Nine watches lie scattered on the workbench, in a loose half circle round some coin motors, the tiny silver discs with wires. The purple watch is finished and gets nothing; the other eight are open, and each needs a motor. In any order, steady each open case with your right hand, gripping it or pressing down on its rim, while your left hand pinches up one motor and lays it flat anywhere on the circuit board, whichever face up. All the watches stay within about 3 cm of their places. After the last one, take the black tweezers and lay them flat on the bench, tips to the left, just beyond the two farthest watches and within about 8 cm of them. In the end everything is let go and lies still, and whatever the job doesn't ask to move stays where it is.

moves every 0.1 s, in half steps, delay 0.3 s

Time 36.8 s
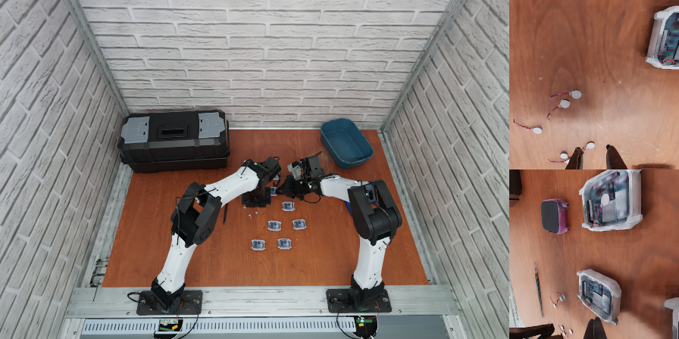C556 R526739386429568520568573496000 L507739370503600506600498499017

R502468504509502504500 L497490483496504499500
R502468504509502504500 L496490485496504499500
R502468504509502504500 L496488485496504499500
R502470504509502504500 L496488485496504499500
R502470504509502504500 L496488485496504499500
R503470502508502503500 L496488485496504499500
R503470502508502503500 L496488485496504499500
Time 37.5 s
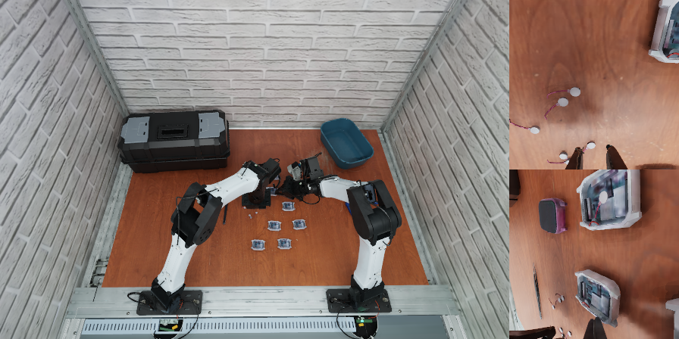C556 R525739386429568521568573496000 L507740369502600505600498498017

R503470502508502503500 L496488485
R503470502508502503500 L498488489
R503470502508502503500 L499486492
R503470502508502503500 L498484496
R502472504508502503500 L498484496
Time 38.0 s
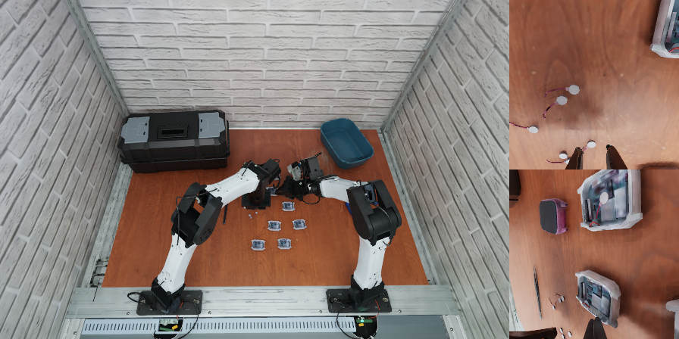C556 R525739386429567521568573496000 L507741368502600504600498497017

R502480504506502502500 L498484496
R502492504 L498484496
L498484496
L500486497
L498492499
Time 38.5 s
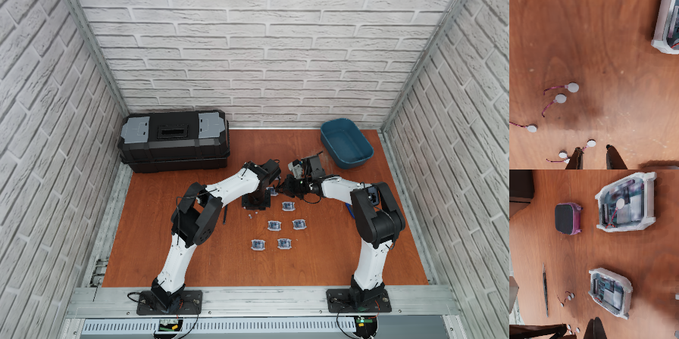C556 R525736386429566524567574498000 L507741368503600504600498496017

hold
hold
hold
hold
hold
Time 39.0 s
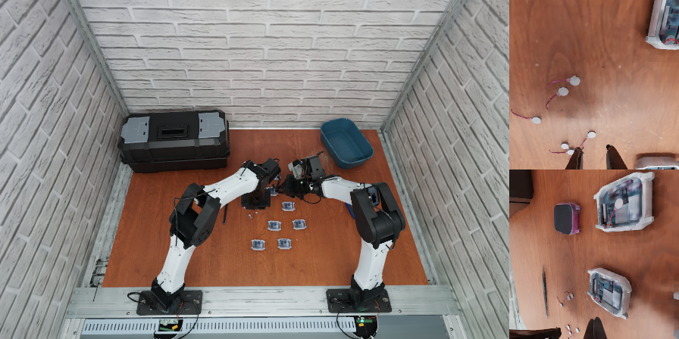C556 R525736386429566524567574498000 L506739367503600504600497496017

R500510500497502500500 L501512498496498502500
R500522497494504498500 L501522496494498505500
R501530496492502497500 L499532494493498507500
R500538493491502496500 L498540496493500507500
R500540493491500496500 L500546497490500508500
R500546490488500496500 L498546496490498508500
R501548488488500496500 L498546496491498509500
R501548488488500496500 L498540499493498507500
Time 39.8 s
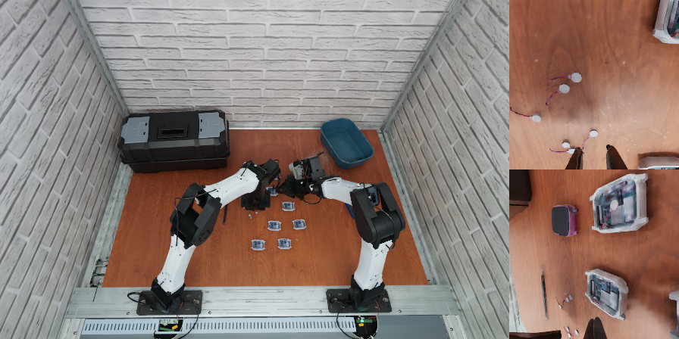C556 R526737386429566525568574496000 L506740366502600502600498496017

R501546488488498496500 L498538499493500507500
R502546490488498496500 L498540499493500507500
R504546488488498496500 L498540499493498507500
R505544489488498496500 L497542498493498507500
R505538489491498496500 L497542498493498507495
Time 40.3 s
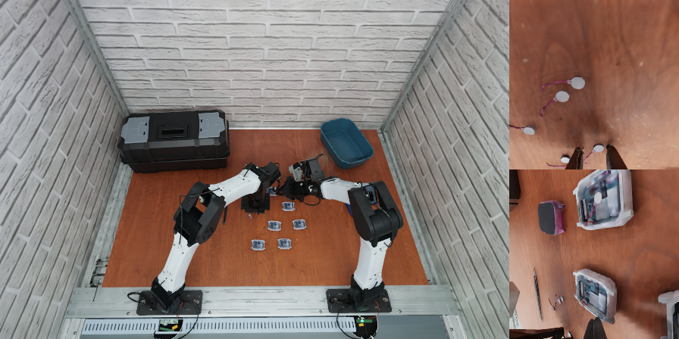C556 R526740385430568523568573493000 L505745365499600498600501496017

R502536490491498496500 L498542499493498507495
R502536490492498497500 L497542498493500507495
R502536490491498496500 L494542498494498508495
R504536491491498496500 L494542498494498508495
R504536491491498496500 L491542499494498508495
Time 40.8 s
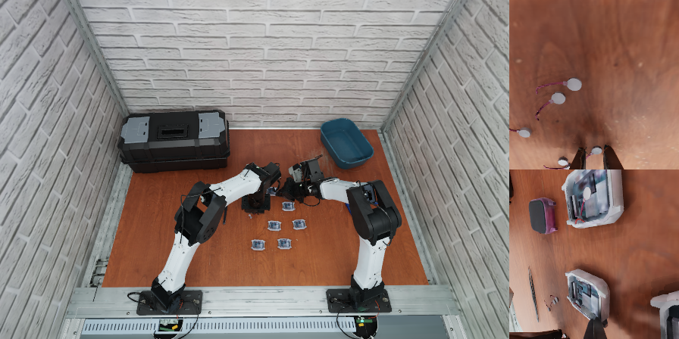C556 R526741385430568522568572493000 L506745365499600498600501496012

R504536491491498496500 L490542498494498508495
R504536491491498496500 L490542498494498508495
R502536490491498496500 L490542498494498508495
R504534491491498496500 L495512504499498504507
R504532491492500494500 L500484510506498499500
